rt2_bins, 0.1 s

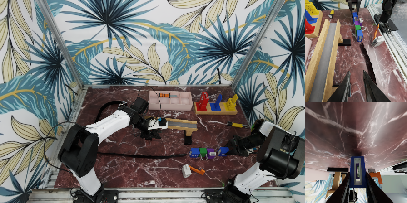R 208 -349 55, 1 55 -83, -100 1 -1, 30. L 261 11 136, -13 -73 -67, -99 16 1, 29. Camera -116 55 865, 63 -1 -77, -1 -100 1

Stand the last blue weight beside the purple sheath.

0 128 128 128 128 128 128 255 128 128 128 128 128 128 174
